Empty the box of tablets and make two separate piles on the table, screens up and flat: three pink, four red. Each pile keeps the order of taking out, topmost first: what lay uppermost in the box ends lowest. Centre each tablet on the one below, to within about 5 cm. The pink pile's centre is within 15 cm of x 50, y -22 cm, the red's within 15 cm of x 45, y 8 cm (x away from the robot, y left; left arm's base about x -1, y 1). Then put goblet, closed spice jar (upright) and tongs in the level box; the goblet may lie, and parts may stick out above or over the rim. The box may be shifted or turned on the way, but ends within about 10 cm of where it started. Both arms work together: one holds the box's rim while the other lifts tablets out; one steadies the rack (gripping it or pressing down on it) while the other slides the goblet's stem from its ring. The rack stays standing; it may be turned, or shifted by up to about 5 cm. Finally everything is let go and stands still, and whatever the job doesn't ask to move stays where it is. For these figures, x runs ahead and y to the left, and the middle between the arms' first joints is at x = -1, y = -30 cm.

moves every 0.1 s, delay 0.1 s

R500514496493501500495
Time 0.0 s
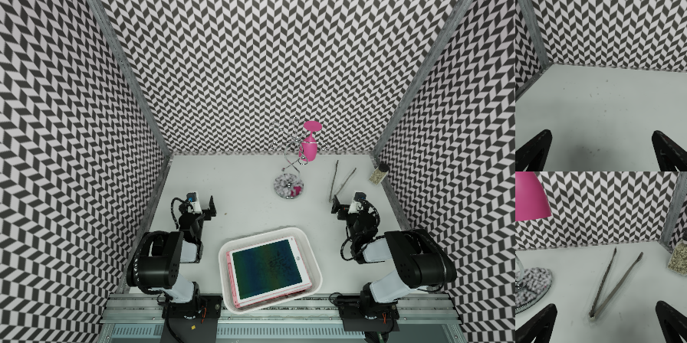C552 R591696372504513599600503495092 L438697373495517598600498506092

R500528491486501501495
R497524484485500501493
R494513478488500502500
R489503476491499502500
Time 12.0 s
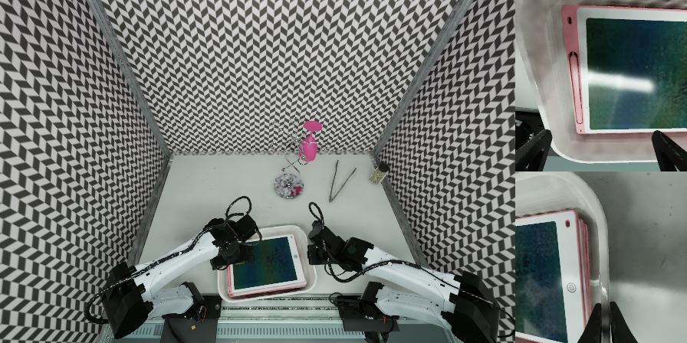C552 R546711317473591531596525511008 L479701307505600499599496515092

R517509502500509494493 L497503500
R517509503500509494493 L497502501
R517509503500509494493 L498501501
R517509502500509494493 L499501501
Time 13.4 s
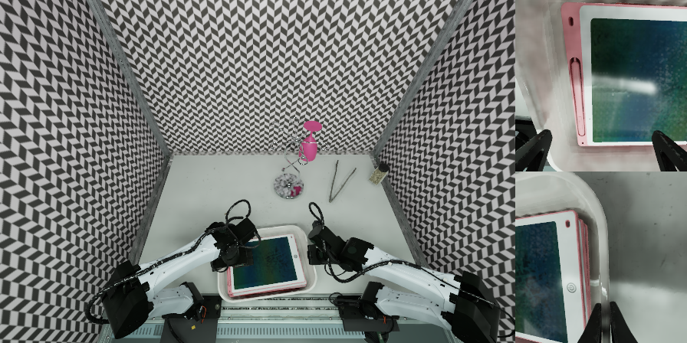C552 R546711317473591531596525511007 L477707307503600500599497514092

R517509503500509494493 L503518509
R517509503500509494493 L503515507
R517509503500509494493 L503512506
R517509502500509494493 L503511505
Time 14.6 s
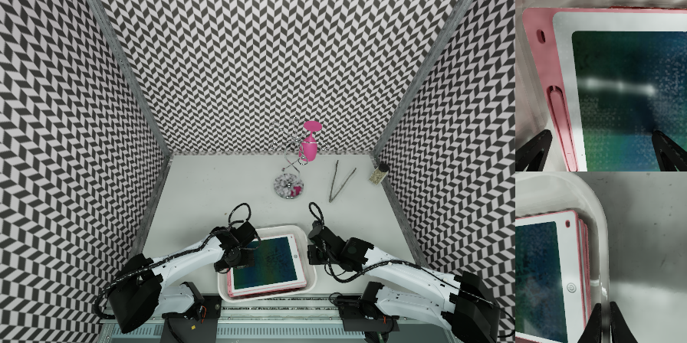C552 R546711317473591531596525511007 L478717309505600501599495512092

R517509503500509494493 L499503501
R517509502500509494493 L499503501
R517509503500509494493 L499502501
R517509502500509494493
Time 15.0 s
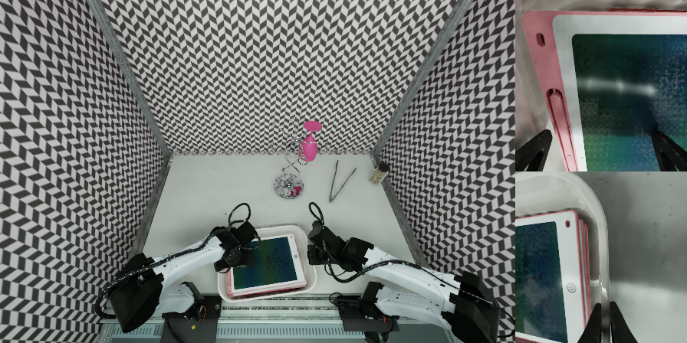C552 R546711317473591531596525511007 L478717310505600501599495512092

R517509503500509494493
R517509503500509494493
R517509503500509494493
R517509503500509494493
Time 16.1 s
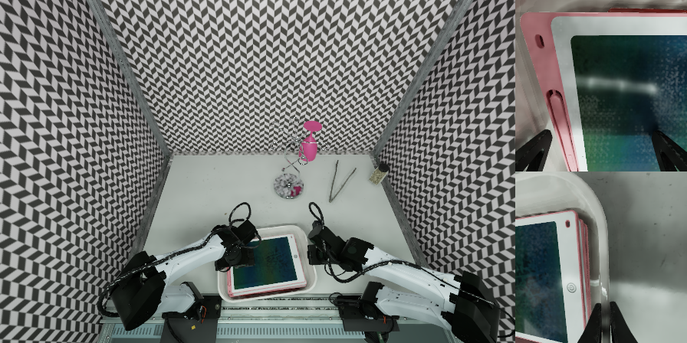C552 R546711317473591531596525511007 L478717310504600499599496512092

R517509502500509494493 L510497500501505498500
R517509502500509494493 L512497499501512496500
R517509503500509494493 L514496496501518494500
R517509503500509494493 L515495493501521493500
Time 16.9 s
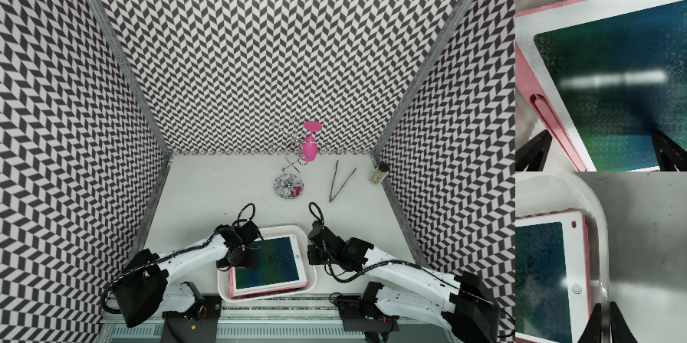C552 R546711317473591531596525511007 L481717308506600497599494490092

R517509503500509494493 L516493493500518490500
R517509503500509495493 L516493493500517490500
R517509502500509494493 L515493494501513491500
R517509502500509494493 L517493496501510491500
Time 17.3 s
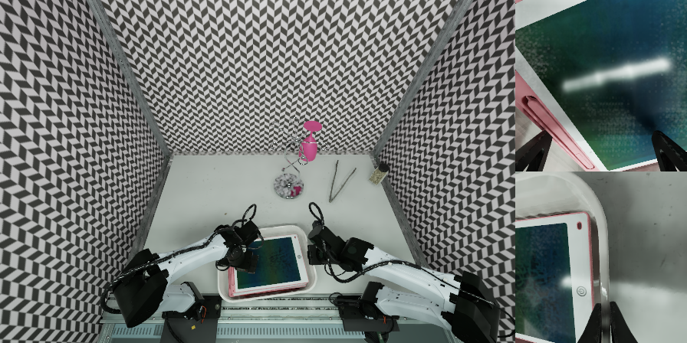C552 R546711317473591531596525511007 L482717307508600495597491478092

R516509502500509494493 L517493497501507492500
R516509503500509494493 L517493498501505491500
R516509503500509494493 L517493499501504491500
R516509502499508494493 L517493499501504491500
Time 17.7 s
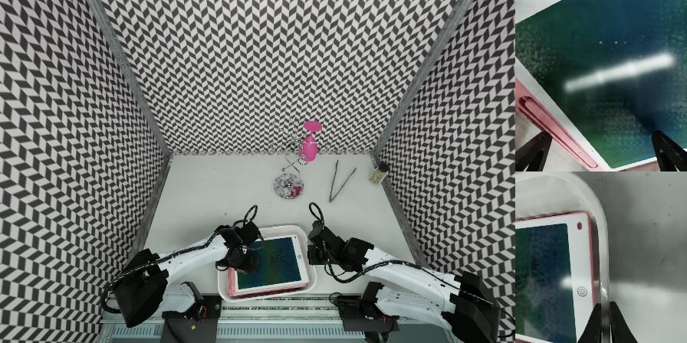C552 R547711317473591531596525510007 L482717306507600494596491473092

R516509503499508494493 L517492499501504491500
R516509502499508494493 L516493500501503491500
R516509502499508494493 L515493502502502492500
R516509502500508494493 L515493502502502492500
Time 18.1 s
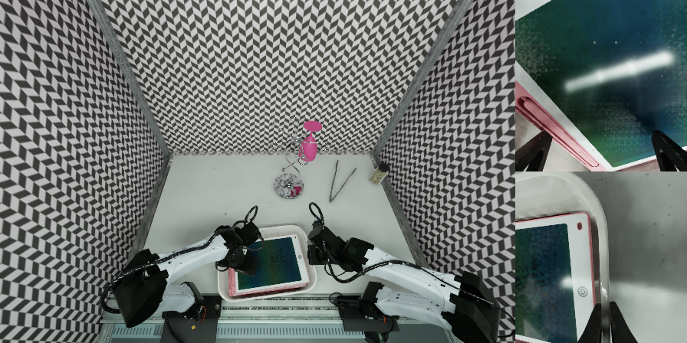C552 R547711317473591531596525510007 L482717306508599493595491472092

R516509502499508494493 L515494502502502492500
R516509502499508494493 L514495502501501493500
R516509502499508495493 L514496502501501493500
R516509502499508495493 L514496502501501493500
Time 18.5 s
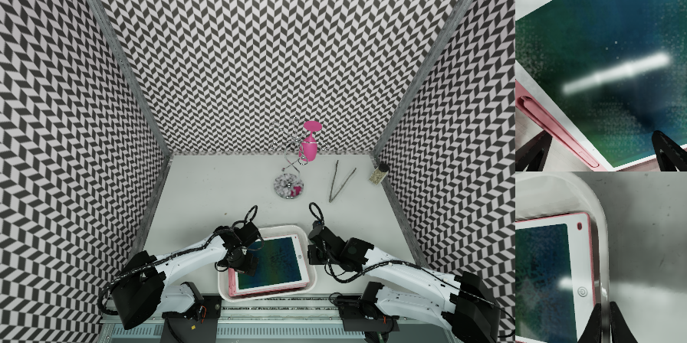C552 R547711318473591532596525510007 L482716306509599494595490471092

R516509502499508495493 L514496502501501494500
R516509502499508495493 L514497502501501494500
R515509502499508495493 L513497502501501494500
R515509502499508495493 L513497503501501494500
R515509502499508495493 L513497503501500494500
R515509502499508495493 L513497503501500494500
R515509502499508495493 L513497503501500494500
R515509502499508495493 L513497503501500494500
R515509502499508495493 L513496502500500494500
R515509502499508495493 L512496501500499495500
R515509502499508495493 L514493503501498495500
R515509502499508495493 L515490504502498496500
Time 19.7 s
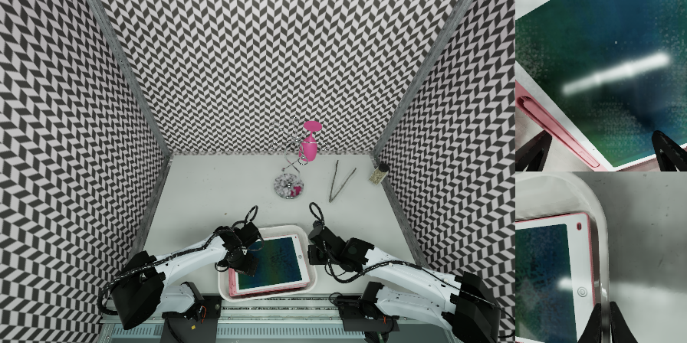C552 R547711318474591532596524510007 L483716306509599494595490471092

R515509502499508495493 L517485510508495495500
R515509502499508495493 L518480517513493495500
R515509502499508495493 L519476521520491493500
R515509502499508495493 L519473522524490491500
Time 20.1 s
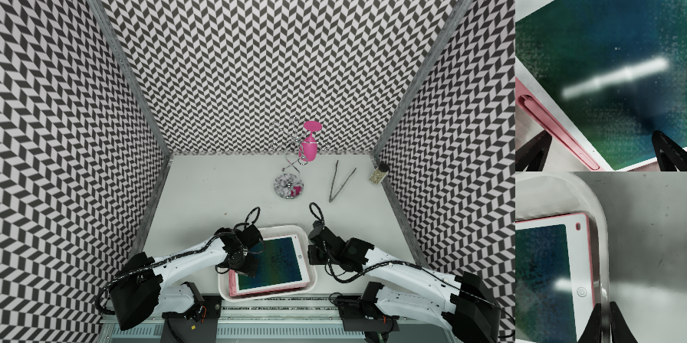C552 R547711318474591532596524510007 L483714305507600499596493472092

R514509502499508495493 L519472520527491489500
R514509502499508495493 L519474519528492488500
R513509502499508495493 L518477519529492487500
R513509502499508496493 L516478519529490486500
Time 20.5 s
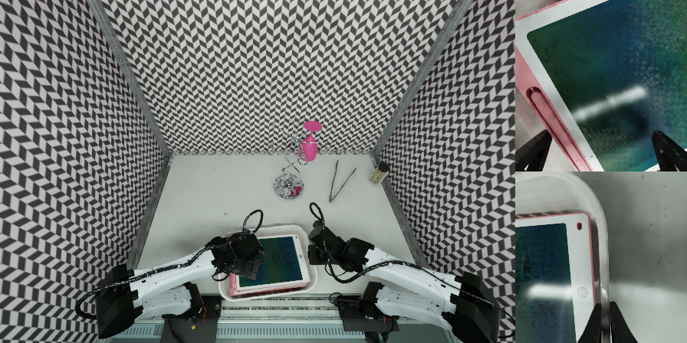C552 R547711318474591532597524510008 L484708306510598518596495472092

R513509502499508496493 L516478520529489485500
R513509502499508496493 L516476520530489484500
R513509502499508496493 L516476520529487482500
R513509502499508496493 L516474519528485480500
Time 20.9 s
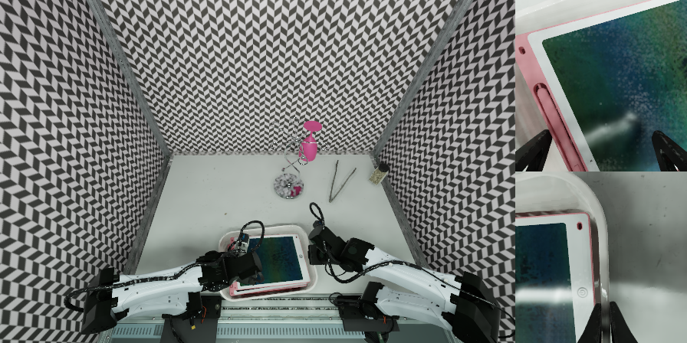C552 R547711318474591532597524510008 L485705306517590540596495471092

R513509502499508496493 L516475516523484478500
R513509502499508496493 L516477512519484477500
R513509502499508496493 L513477510513482477500
R513509502499507496493 L510477509508481477500
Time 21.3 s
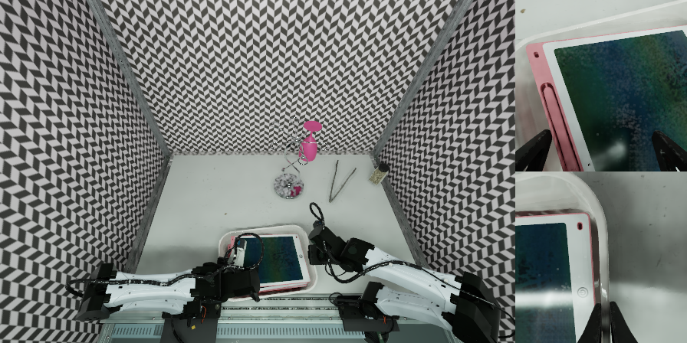C552 R547711318474591532597524510008 L485702307523578558596491475092

R513509502499508496493 L513469510504480475500
R513509501499507496493 L516461511502480474500
R513509502499508496493 L520452512500479472500
R513509502499508496493 L522449512499480470500
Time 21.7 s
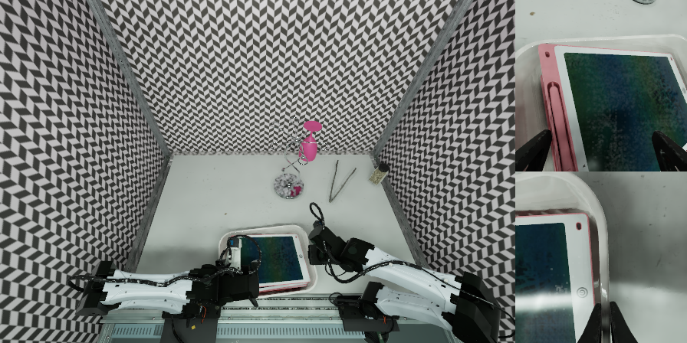C552 R547711318474591532597524510008 L487696308526572564596475489092

R513509502499508496493 L523453511497482470500
R513509502499507496493 L524458509495484470500
R513509502499507496493 L529461504491492471500
R513509502499507496493 L535462499489500471500
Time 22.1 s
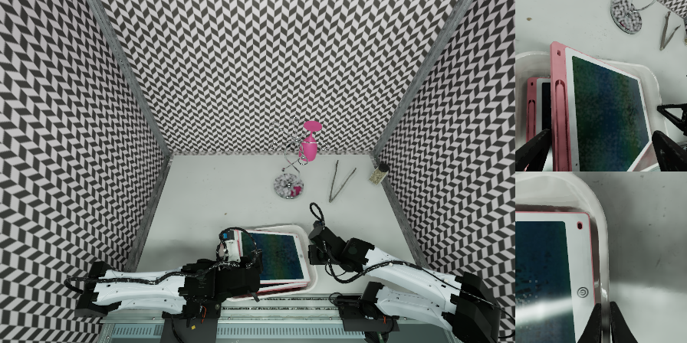C552 R547711318474591532597524510008 L492683309535567566588453501092

R513509501499507496493 L517466508494497477500
R513509501499507496493 L494473519499491486500
R513509502499507496493 L492484515500494492472
R513509502499507496493 L499491508500499496472
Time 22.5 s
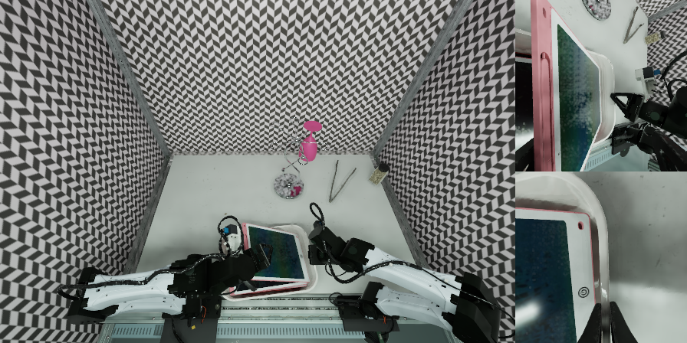C552 R548711318474591532597524510008 L500672307556561556571430505085

R512509501499507496493 L500498506499502498467
R513509502499507496493 L496503508498502498481
R513509502499507496493 L488509515499497501473
R513509501499507496493 L483517519500494504482
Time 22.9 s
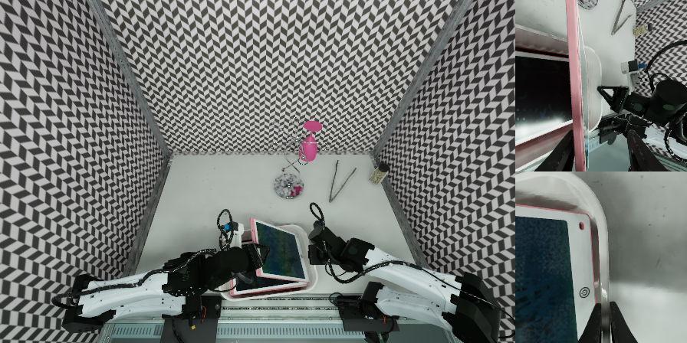C552 R548711318474591532597524510008 L503669306565558550565424503046

R513509501499507496493 L482521519501491507472
R513509501499507496493 L481523519501490508481
R513509502499507496493 L481524517501490509481
R513509501498507496493 L479525515502491509489
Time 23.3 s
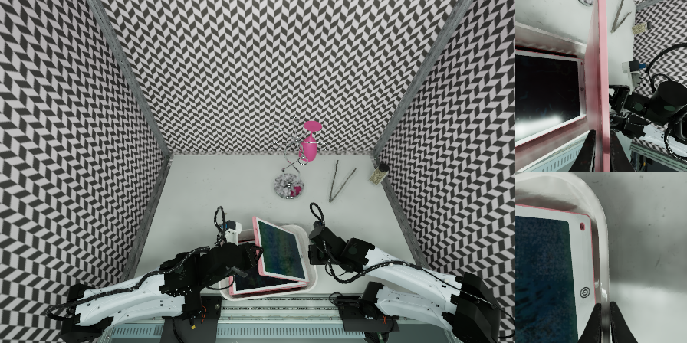C552 R548711318475591533597524509008 L501671308567557548563423504010

R512509501498506496493 L480523515502491508491
R511509500498506496493 L482518515502490505492
R511509500498506496493 L485513514501490505493
R511509500498506496493 L485511513501491506493
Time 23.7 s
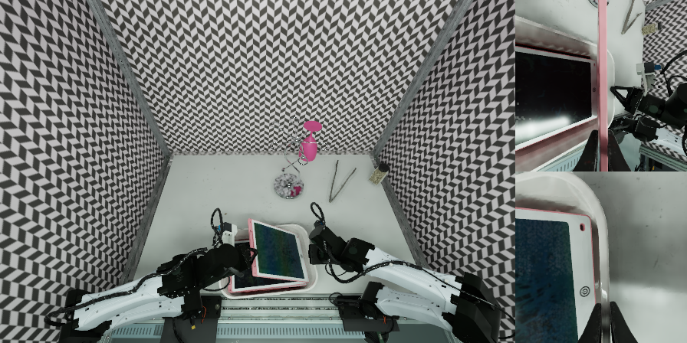C552 R548711318475591533597524508008 L497676308564560548567426504007

R511509500498505496493 L484505512501491507493
R511509500498505496493 L481501512501491508493
R511509500498505496493 L483492513502491505494
R511509500498505496493 L486483515504490502494
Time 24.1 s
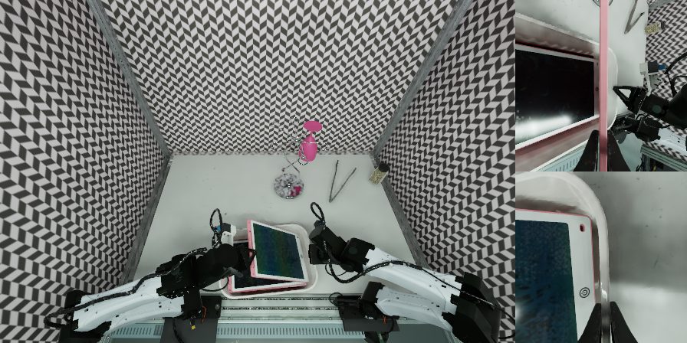C552 R548711318475591533597524508008 L496676307563562547568427505006

R511509500498505496493 L487485517504490501494
R511509500498505496493 L487490517504489502494
R511509500498505496493 L487495517504489503494
R511509500498505496493 L487497517504489503494
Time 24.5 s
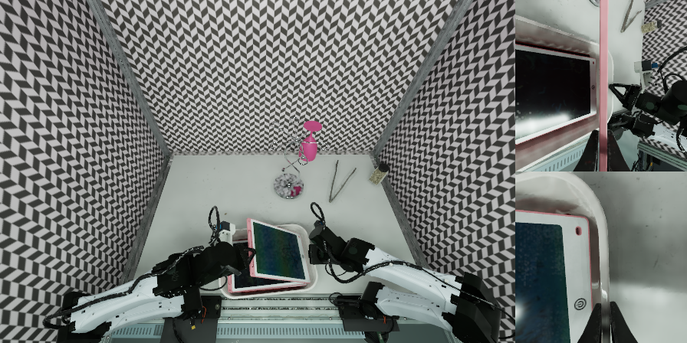C552 R548711318475591533597524508008 L495673307564561546567426504006

R511509500498505496493 L487496517504489503494
R511509500498505496493 L487496517504489503494
R511509500498505496493 L488496516504490503494
R511509500498505496493 L490497514504491502494
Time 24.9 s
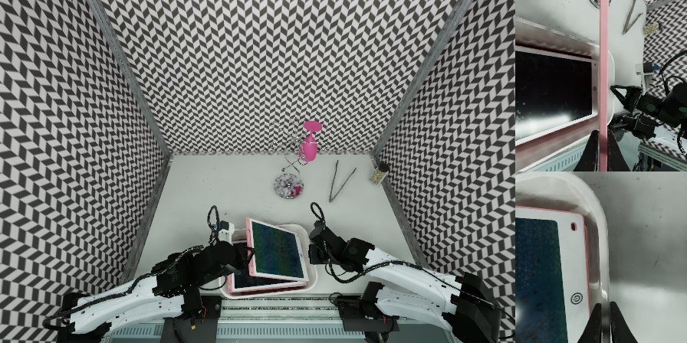C552 R548711318475591533597524508008 L494673308563561548568427506006

R511509500498505496493 L492498511503493502494
R511509500498505496493 L493499510503493501494
R511509500498505496493 L494499509503494501494
R511509500498505496493 L494499509503494501494
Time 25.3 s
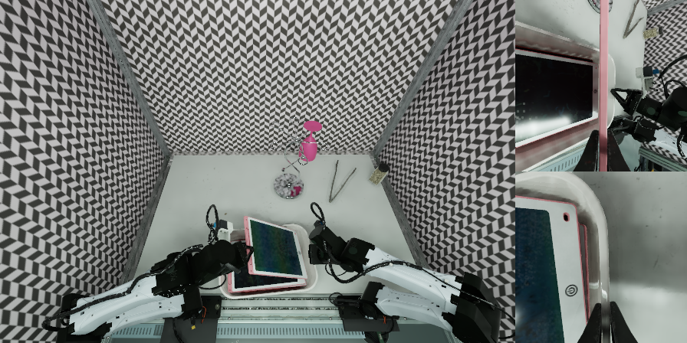C552 R548711318475591533597524508008 L494672309562562549568427506006

R511509500498505496493 L494499509503494501494
R511509500498505496493 L495499509503495501494
R511509500498505496493 L495499508503495501494
R511509500498505496493 L495499507503496501494
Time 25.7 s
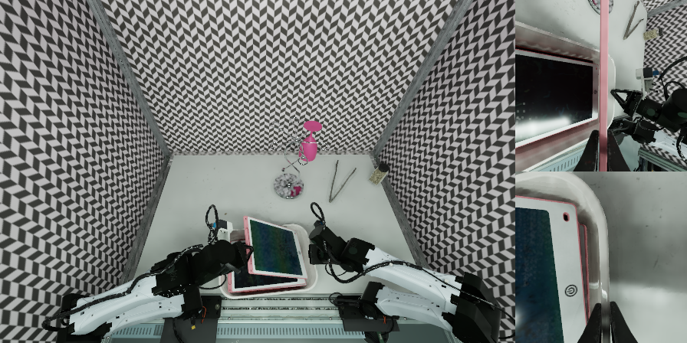C552 R548711318475591533597524508008 L493672309561562550568427507006

R511509500498505496493 L496499506502496501494
R511509500498505496493
R511509500498505496493 L504501496498503500494
R511509500498505496493 L505502495498504499494
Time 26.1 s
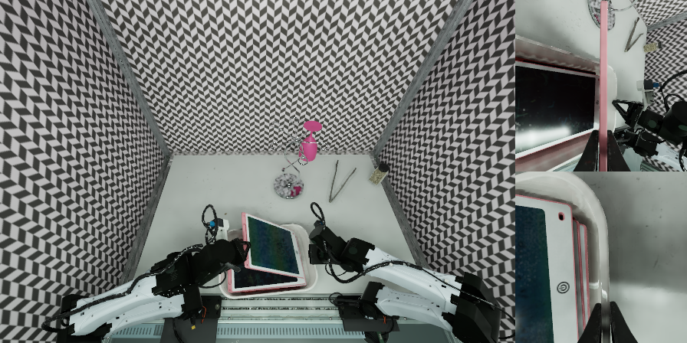C552 R548711318475591533597524508008 L491672312556560557569428509006

R511509500498505496493 L505502495498504499494
R511509500498505496493 L504502495498503499494
R511509500498505496493 L504501495498503499494
R511509500498505496493 L504502495498503499494
R511509499498505496493 L504501495498503499494
R511509499498505496493 L504501495498503499494
R511509500498505496493 L504501495498503499494
R511509500498505496493 L504501495498503499494
R511509500498505496493 L503501496499503499494
R511509500498505496493 L503500496
R511509500498505496493 L502500497
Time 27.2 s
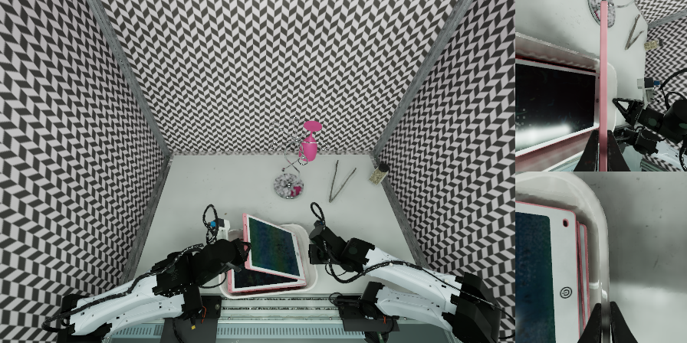C552 R548711318475591533597524508008 L492672312557561555569428509006

R511509500498505496493
R511509500498505496493
R511509500498505496493
R511509500498505496493
R511509499498505496493
R511509499498505496493 L494492498500502498494
R511509500498505496493 L489483495500505495494
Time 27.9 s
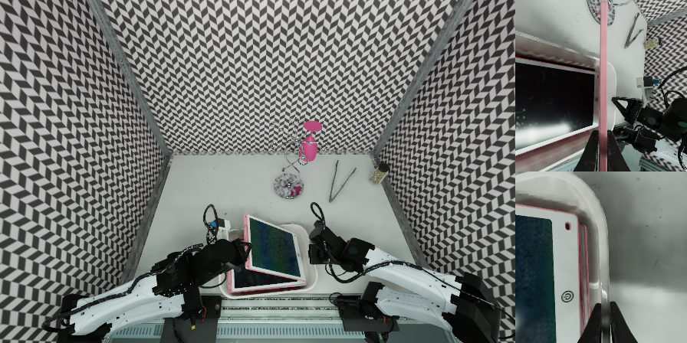C552 R548711318475591533597524508008 L492672311558561554568427509006

R511509500498505496493 L482471493501507491494
R511509500498505496493 L478461492503508489494
R511509500498505496493 L481458493504510488494
R511509500498505496493 L485461493504513488494
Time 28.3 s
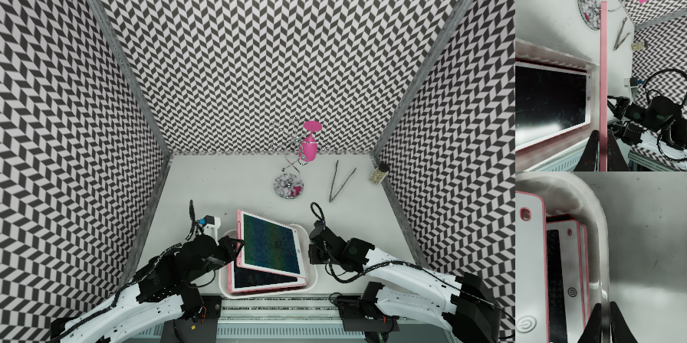C552 R548711318475591533597524508008 L486663312565552555559420506006

R511509499498505496493 L488477505504511491494
R511509499498505496493 L491488513505511493494
R511509500498505496493 L499492510505512495494
R511509500498505496493 L503497515504512496494
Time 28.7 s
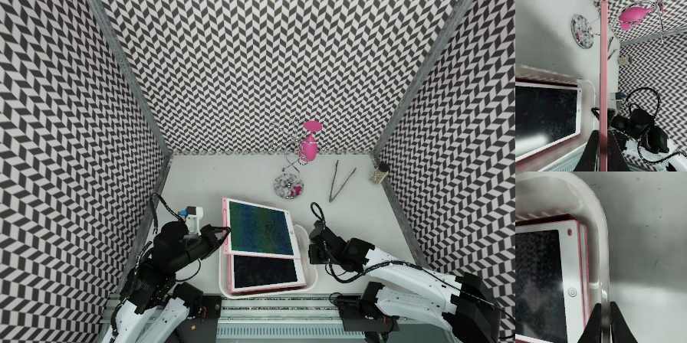C552 R548711318475591533597524508008 L476656319565544562552415506006

R511509500498505496493 L503501520503510496494
R511509500498505496493 L496504529503505496494
R511509500498505496493 L496502524504503496494
R511509500498505496493 L497501524504503496494
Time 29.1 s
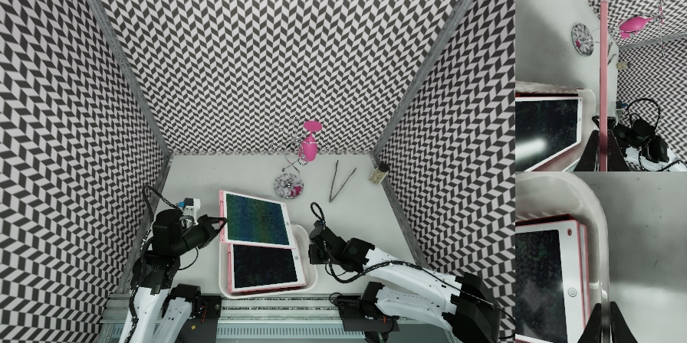C552 R548711318475591533597524508008 L474658327566543561550414506006

R511509500498505496493 L496500527505503496494
R511509499498505496493 L492503533504502496494
R511509500498505496493 L489506538503500496494
R511509500498505496493 L489507538503500496494
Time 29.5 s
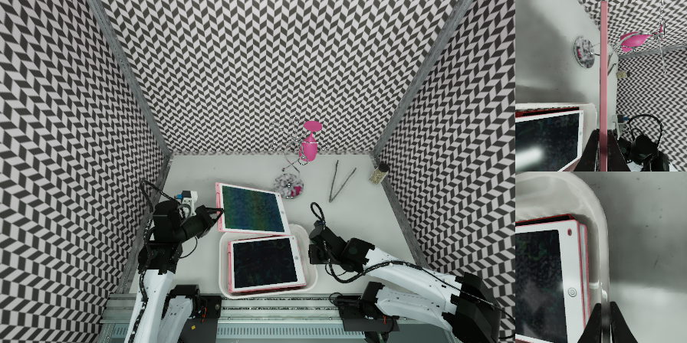C552 R548711318475591533597524508008 L470661337565541565548413506006

R511509499498505496493 L491504535505501495494
R511509500498505496493 L491503535505501495494
R511509500498505496493 L490501535506501495494
R511509500498505496493 L491501534505501495494
